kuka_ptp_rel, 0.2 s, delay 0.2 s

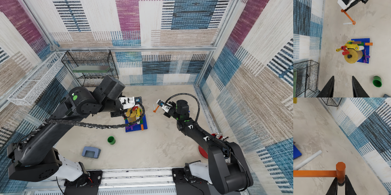R joints 10 78 37 19 -19 -43, 391 -177 171, 80 48 -36, 60 -59 54, 11. L joints -50 92 116 -77 -12 42, 272 39 341, 52 -31 -80, -85 -13 -50, 29. Camera -45 -60 794, 62 -1 -78, -3 -100 -1

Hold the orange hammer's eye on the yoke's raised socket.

R: PTP_REL {A1 1.43, A2 -1.82, A3 0.51, A4 0.42, A5 -2.75, A6 -1.76}
R: GRIP(0.0)
L: PTP_REL {A1 -0.85, A2 -2.49, A3 -3.58, A4 1.65, A5 -0.24, A6 4.94}
L: GRIP(29.6)
